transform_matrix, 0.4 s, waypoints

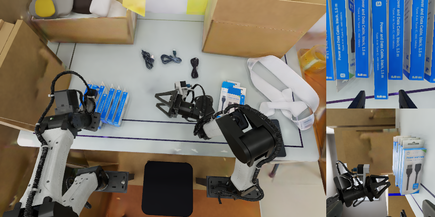R 315 50 126, 26 97 -2, -2 -1 -100, 94. L 238 308 102, 35 0 -94, -18 -98 -7, 41. Camera 45 20 817, 33 1 -94, 5 -100 0
right matrix: 0.965 -0.023 0.261 0.315 -0.262 -0.014 0.965 0.050 -0.019 -1.000 -0.020 0.126; gripper: 0.094
left matrix: 0.918 -0.185 0.351 0.238 -0.196 -0.981 -0.004 0.308 0.345 -0.065 -0.936 0.102; gripper: 0.041

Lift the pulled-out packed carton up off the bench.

right matrix: 0.965 -0.023 0.261 0.315 -0.262 -0.014 0.965 0.050 -0.019 -1.000 -0.019 0.126
left matrix: 0.926 -0.167 0.337 0.232 -0.179 -0.984 0.002 0.311 0.332 -0.062 -0.941 0.095; gripper: 0.042
